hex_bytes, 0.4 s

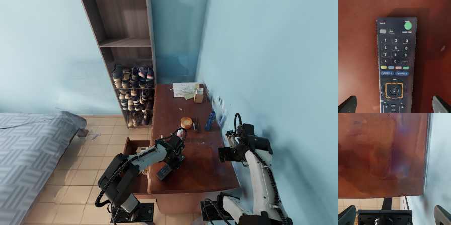R 306 639 298, 0 97 25, 100 0 2, 92. L 14 781 338, 16 97 16, 69 1 -72, 89. Camera 839, 0 72 70, 100 0 0

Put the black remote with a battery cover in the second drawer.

8008008008008008000447188169357F173E800117
